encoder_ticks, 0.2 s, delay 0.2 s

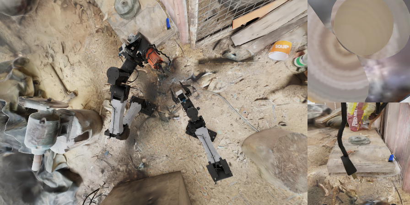R joints 48 52 17 32 -7 -1, 208 33 247, 57 82 -4, 82 -57 0, 61. L joints 10 51 64 -10 23 -116, 315 220 465, 97 -23 6, 4 41 91, 54. Camera 167 -50 1118, -11 18 -98, 39 -90 -21
2598,2637,2244,2414,1970,2040,61,2158,2628,2779,1938,2308,733,54

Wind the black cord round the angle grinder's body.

2615,2638,2262,2417,1993,2044,60,2161,2632,2787,2051,2316,714,14
